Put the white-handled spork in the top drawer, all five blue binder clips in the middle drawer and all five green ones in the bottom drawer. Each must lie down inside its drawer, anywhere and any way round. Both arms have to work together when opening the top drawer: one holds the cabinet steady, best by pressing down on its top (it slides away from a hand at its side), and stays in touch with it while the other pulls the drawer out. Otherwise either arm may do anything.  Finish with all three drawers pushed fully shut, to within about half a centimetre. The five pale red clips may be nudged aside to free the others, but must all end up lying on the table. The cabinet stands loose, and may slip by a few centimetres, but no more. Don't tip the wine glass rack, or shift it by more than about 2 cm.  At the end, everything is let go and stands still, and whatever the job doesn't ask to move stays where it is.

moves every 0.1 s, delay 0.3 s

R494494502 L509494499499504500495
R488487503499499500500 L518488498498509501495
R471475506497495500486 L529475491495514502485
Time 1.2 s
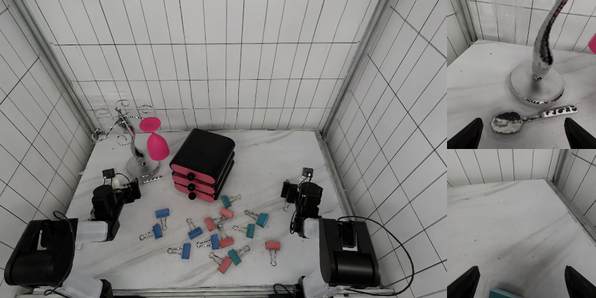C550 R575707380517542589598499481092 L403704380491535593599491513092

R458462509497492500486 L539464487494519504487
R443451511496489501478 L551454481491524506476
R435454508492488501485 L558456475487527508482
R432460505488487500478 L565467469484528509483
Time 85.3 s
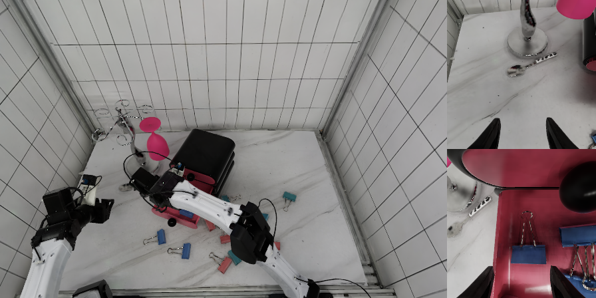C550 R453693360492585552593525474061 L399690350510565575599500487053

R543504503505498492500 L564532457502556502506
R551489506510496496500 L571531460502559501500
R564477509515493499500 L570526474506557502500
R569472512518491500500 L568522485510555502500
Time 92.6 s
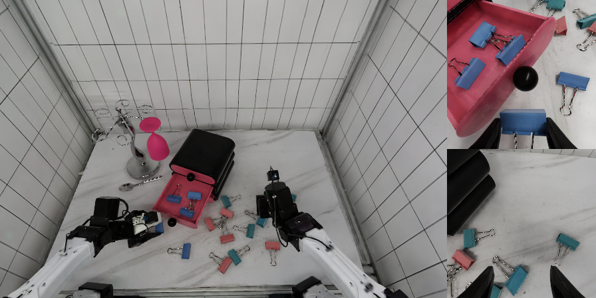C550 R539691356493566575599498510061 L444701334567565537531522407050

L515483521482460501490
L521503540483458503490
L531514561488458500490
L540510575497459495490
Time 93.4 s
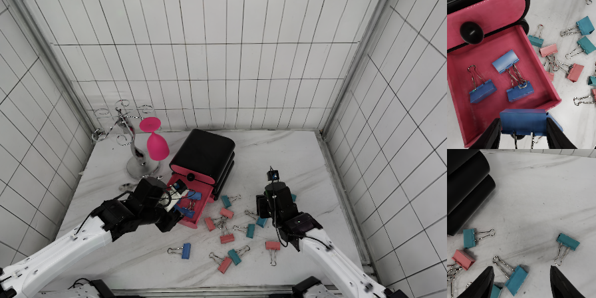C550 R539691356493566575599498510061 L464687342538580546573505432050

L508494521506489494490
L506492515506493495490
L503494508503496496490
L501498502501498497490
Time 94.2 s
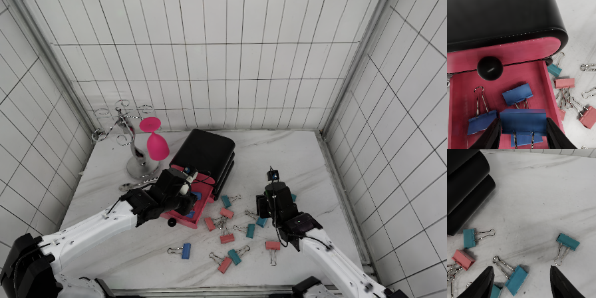C550 R539691356493566575599498510061 L471689355532577556585502448050

L500498502501498498490
L501498502501498498490
L501498502501498498490
L500498502501498498490
L500498503501498498490
L500498502501498498490
L501498502501498498490
L501498502
L500498502
L500503504502497498490
L501507505503496499490
L501514504503495499490
L501521504503495499490
L501526504502496499490
L501527505503496499490
L502523506503496499490
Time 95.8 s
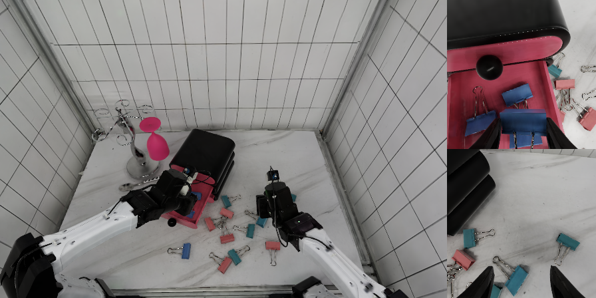C550 R539691356493566575599498510061 L471690355532576556586502450050

L502518505503497499490
L502512506503498498490
L502509505503498498490
L502507504502498498490
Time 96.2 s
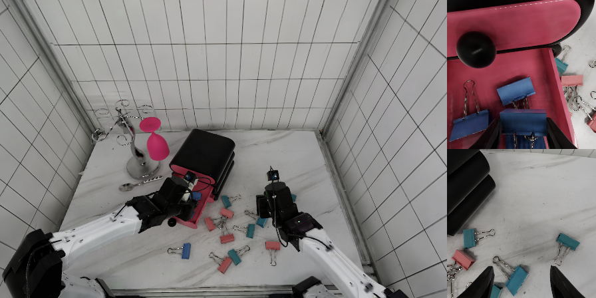C550 R539691356493566575599498510061 L470698355530577556587502451050

L501506503
L501506503
L501506502
L500506502501499499514
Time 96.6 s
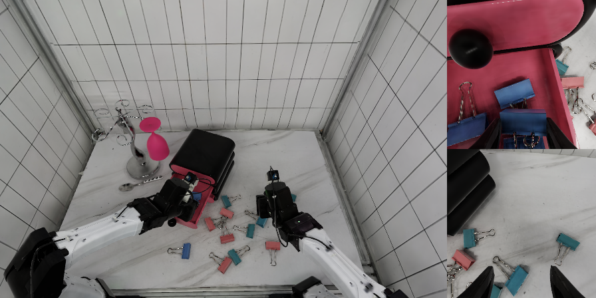C550 R539691356493566575599498510061 L471699355531576557587501451050

L500506502501499499510
L500506502501499499509
L500506501
L500507500
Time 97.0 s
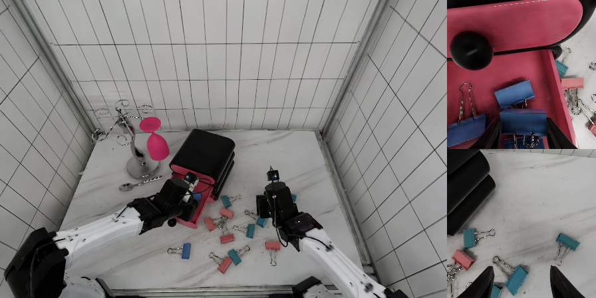C550 R539691356493566575599498510061 L471699355532575558587501451055

L500506500
L499496500500500500500
L499486498
L499476497499501501500
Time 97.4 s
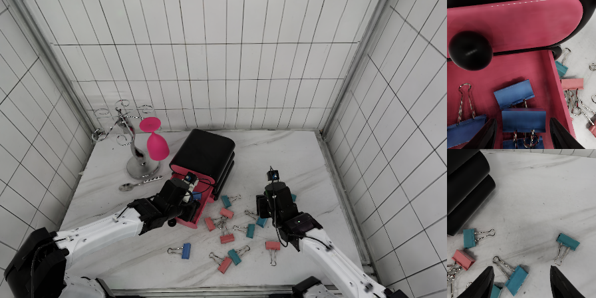C550 R539691356493566575599498510061 L471699355532575558587501451059

L500464498
L500462499
L498470497
L493491484498505502500
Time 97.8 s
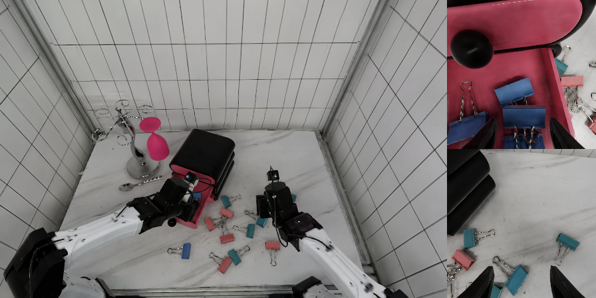C550 R539691356493566575599498510061 L471697355531576557587501450059

L491505473496509503500
L484504456499518503500
L478503442501526502500
L475499429504535501506
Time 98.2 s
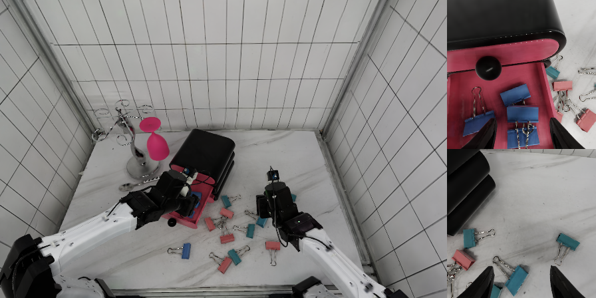C550 R539691356493566575599498510061 L471689354533575557586500449059

L476496424506541500506
L482511432506547500506
L487527441506550500500
L498549463507553499500
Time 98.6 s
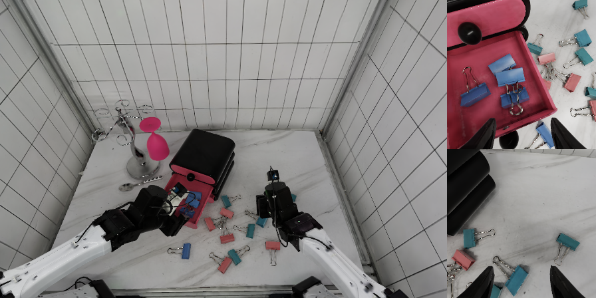C550 R539691356493566575599498510061 L464688336547574549571502430063

L509558477510556496500
L515555487510551493500
L517544492512545489500
L515523495513532488500
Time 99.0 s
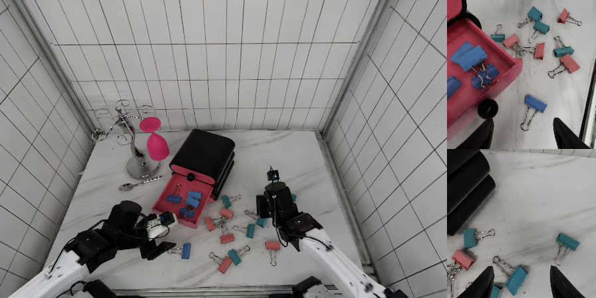C550 R539691356493566575599498510061 L458696322564571529536506407067

L512508499514521488500
L509499499510513490500
L506498498506507493500
L503498498502504497500
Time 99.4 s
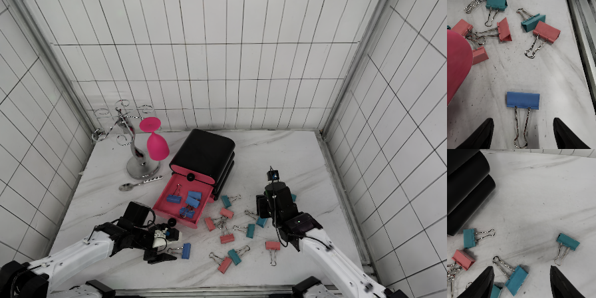C550 R539691356493566575599498510061 L460714320572570503499506400067

L501499498501502500500
L500499497
L500499497
L499499498
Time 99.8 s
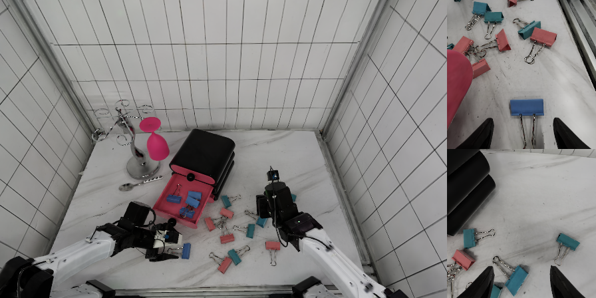C550 R539691356493566575599498510061 L461714320575566504493514401067

L499499497
L499499497
L500499497
L499499498
L499499498
L499499498
L500499497
L500499497
L499499498
L499499498
L497497499499499504500
L496495499499498508500
L493492500498497515492
L491491500497497520492
L486495498493496529487
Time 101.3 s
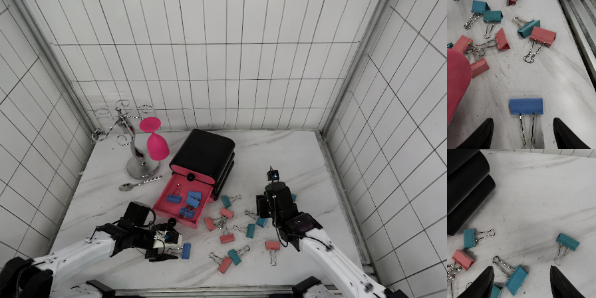C550 R539691356493566575599498510061 L461714320574567504493513401067

L480500495490494535491
L477504493489494538488
L473507491489493539492
L473512491491494534492
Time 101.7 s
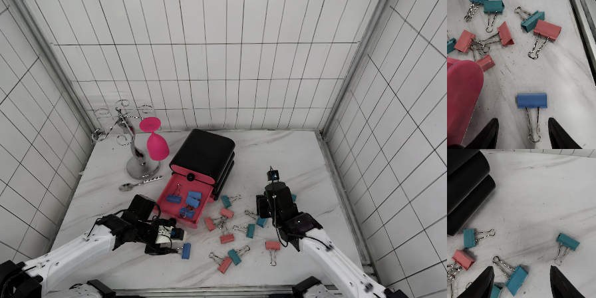C550 R539691356493566575599498510061 L461709323561579505491514401054

L474514491493495529500
L478516492495496520500
L484514494496497513500
L490508496497497508500
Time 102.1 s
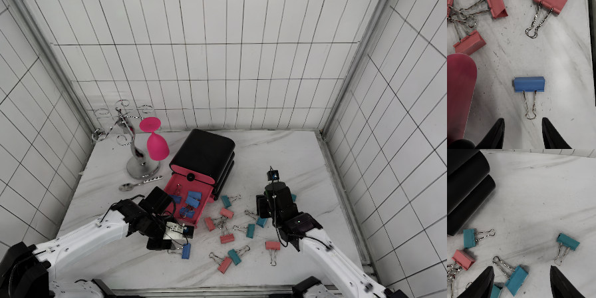C550 R539691356493566575599498510061 L458709323533594501490504401041

L493506496497498505500
L496503495498499502500
L499502495498499499500
L499502495
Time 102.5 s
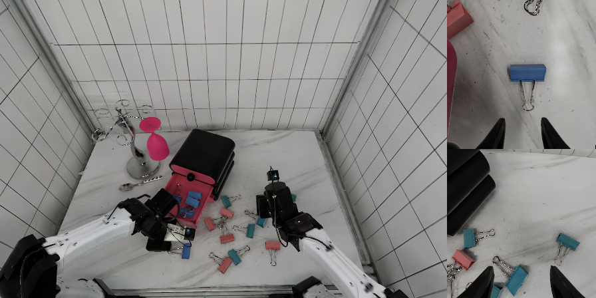C550 R539691356493566575599498510061 L455712322523597500492502400040

L498503494
L498503493
L498503492497500500500
L498502492497500500500
L498502492497499500500
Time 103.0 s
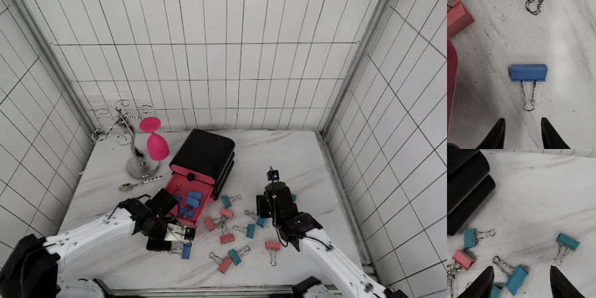C550 R539691356493566575599498510061 L455713323523597500492502400040

L497502493497499500500
L497502493497499500500
L497502493497499500500
L498502492497500500500
L498502492497500500500
L498502493
L498501494
L498501494
L498501494
L498501494
L498501494
L498501495
L499500497
L499500498
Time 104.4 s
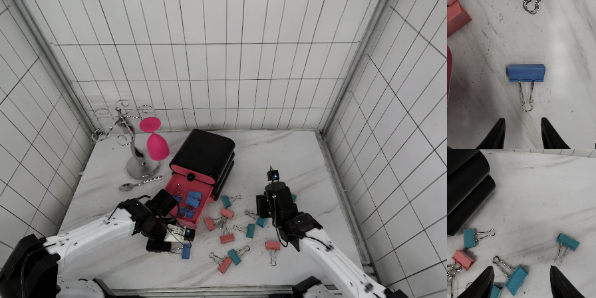C550 R539691356493566575599498510061 L455713322523597499492501400040

hold
hold
L500507499
L501513499
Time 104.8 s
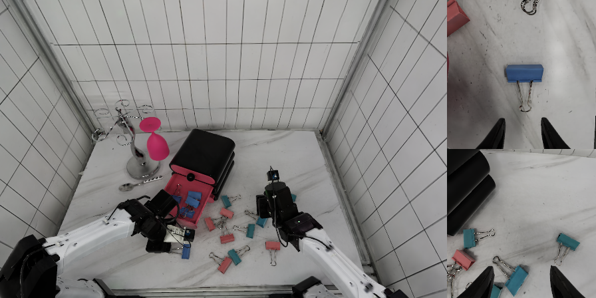C550 R539691356493566575599498510061 L455713321524597499492501400040

L502520499500499501500
L504523501
L506526502
L506526503
L506521504
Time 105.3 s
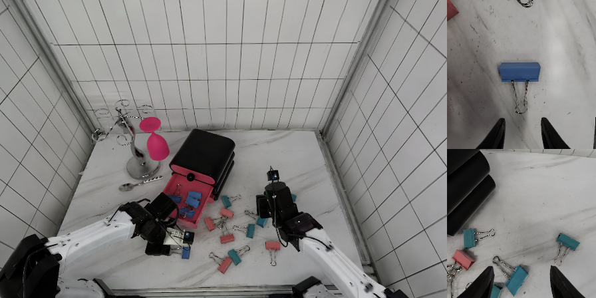C550 R539691356493566575599498510060 L454717320523597497493499400040

L506517505
L506513505
L506512505
L504510504
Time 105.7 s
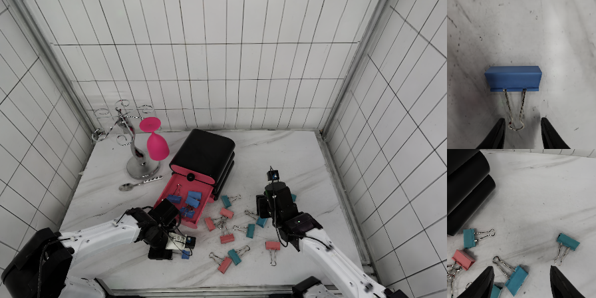C550 R539691356493566575599498510060 L454724319522597497493498400040

L503510503
L501510502
L501509501
L500509501499500502460
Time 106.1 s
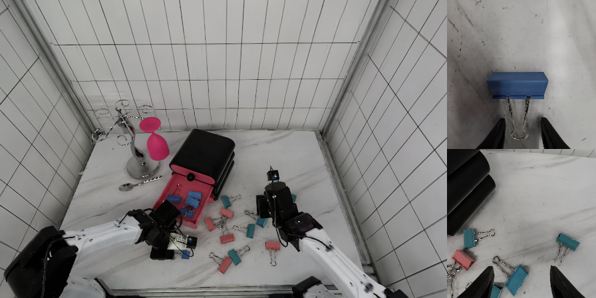C550 R539691356493566575599498510060 L456725319524597498494500400040

L500509501499500502460
L499509499499500502481
L497509498498500503482
L497509498498500503482
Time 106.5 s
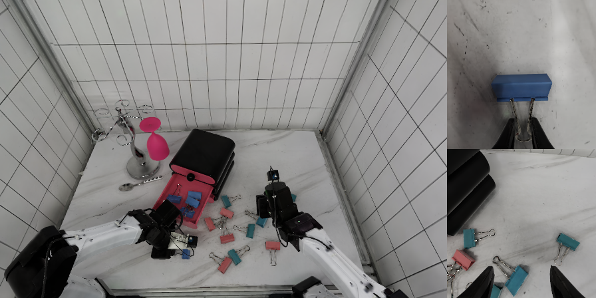C550 R539691356493566575599498510060 L457725320525597499494501400019

L495503495498500503490
L493496492497500504490
L493482492498499504490
L494468495500499503490
L494447504502492503490
L491434512503486503490
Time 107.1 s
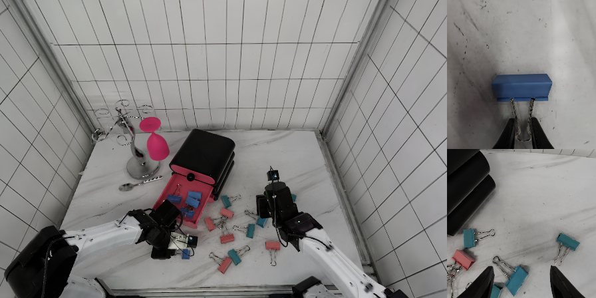C550 R539691356493566575599498510060 L456725319524597498494500400019

L488423516502476503490
L483419515500469504490
L480422517497463506490
L479427519495460507490
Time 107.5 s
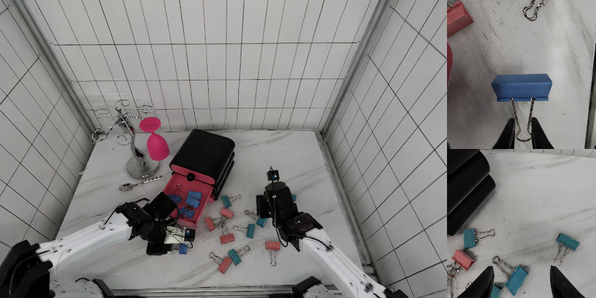C550 R539691356493566575599498510060 L456708320525597502501502400019

L481449527494456507490
L483470535493452507490
L490502554496448505490
L498520572502445501490
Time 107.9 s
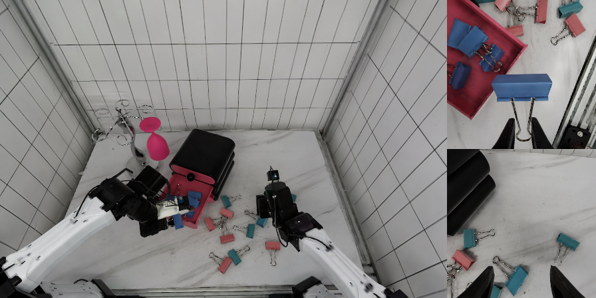C550 R539691356493566575599498510060 L454681328525596512534503406019

L502532574505450500490
L504533573508455499490
L504523557508467499490
L503515544508477500490
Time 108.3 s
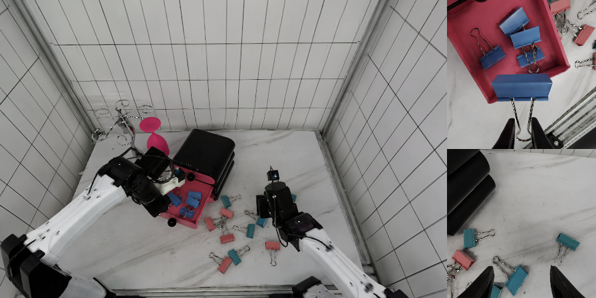C550 R539691356493566575599498510060 L453681341514598514574499433019

L501505530508487500490
L499499523507492501490
L499498512504496501490
L499500503501499501490
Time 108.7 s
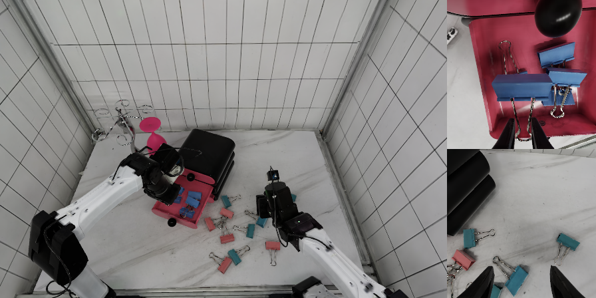C550 R539691356493566575599498510060 L454691354509598519591500458019

L499500503
L499500503
L498500503
L498500504
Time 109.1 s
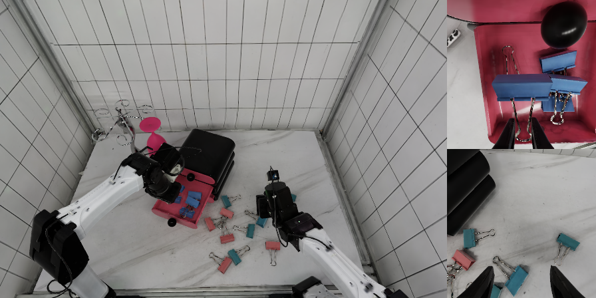C550 R539691356493566575599498510060 L454691355509597520592500461018

L498500504
L498500504
L498500504
L498500504
L498500503
L499500503
L499500503
L499500503
L498500503
L500501510502499501490
L502502516504499501490
L500511516503499502490
L499519515502499503490
L499523513502499502490
L498528511
L498526508
L500522508
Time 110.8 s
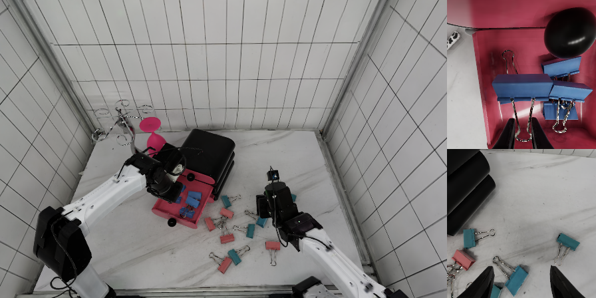C550 R539691356493566575599498510060 L455694357508597521592501461018

L501515508502500500490
L501511508
L501508507
L500506505
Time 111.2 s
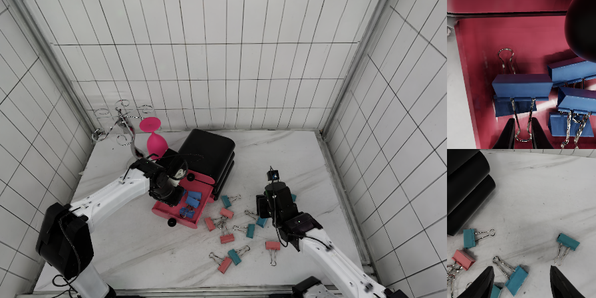C550 R539691356493566575599498510060 L455700357507598520592501461018

L500505504501500500490
L499505503
L499505503501500500514
L499505503501500500514
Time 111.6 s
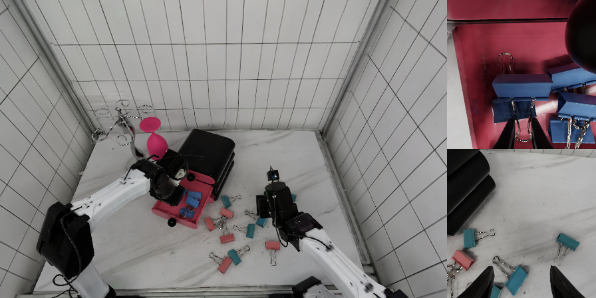C550 R539691356493566575599498510060 L455701358508597521592501461018

L499504503501500500512
L499503503
L499503503
L499503503
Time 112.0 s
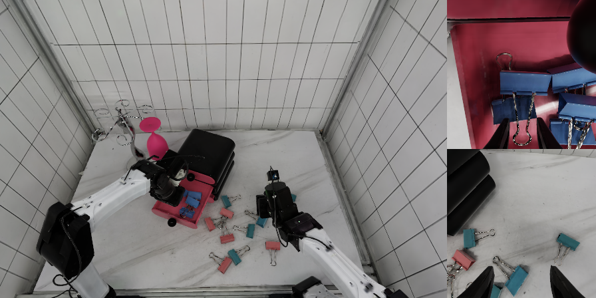C550 R539691356493566575599498510060 L455701358508597521592501461031

L499494500500500500500
L498484496499500500500
L499473496499500499500
L501463497
L501465498
L499472497
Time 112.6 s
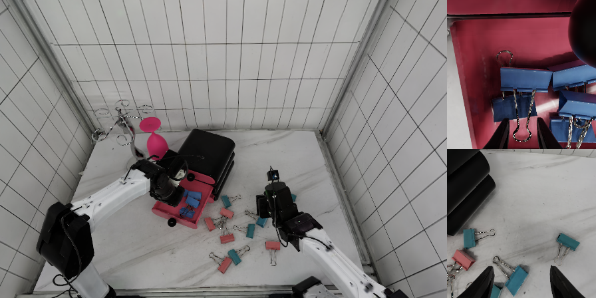C550 R539691356493566575599498510060 L455701357507598520592501461031

L495481494504501499500
L494486494509502499500
L488482484516503496486
L484477478522504494486
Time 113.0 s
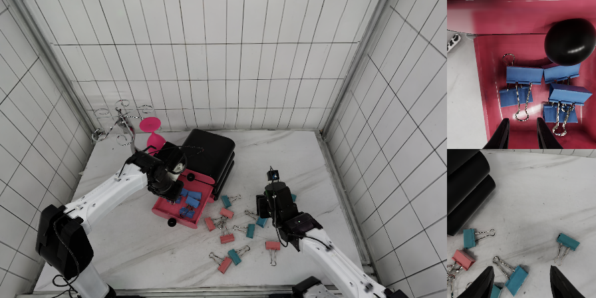C550 R539691356493566575599498510060 L455692358508597521592501461031

L482472472529505490482
L484468471534506487490
L491482475535508482488
L498494480535510480494
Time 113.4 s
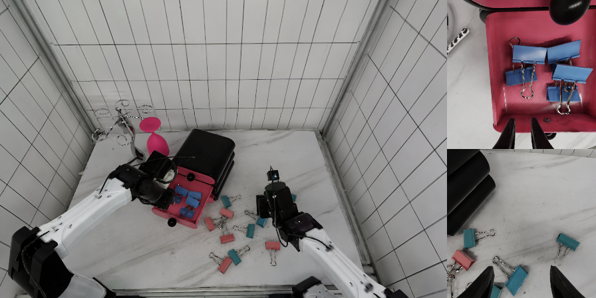C550 R539691356493566575599498510060 L450689349512594532592502461015

L501512491534510480500
L503520500535509481500
L506517509532508483500
L508509515530507485500
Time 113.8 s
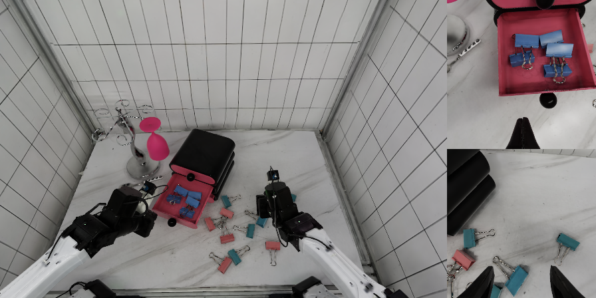C550 R539691356493566575599498510060 L443688336528577557590500456000

L512492519526506487500
L513487518520505490500
L512479515516504493500
L509478513513503495500
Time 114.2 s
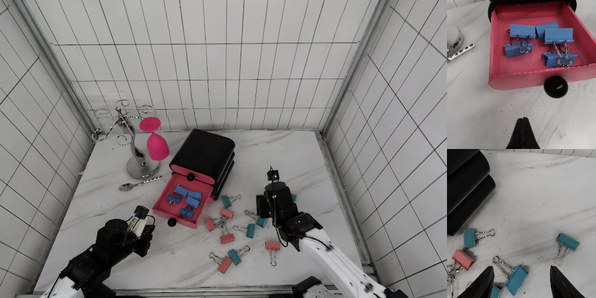C550 R539691356493566575599498510060 L441702333540558571587499451000

L504484510509501498500
L501491507505499500500
L500493506504499500500
L501492506504499500500
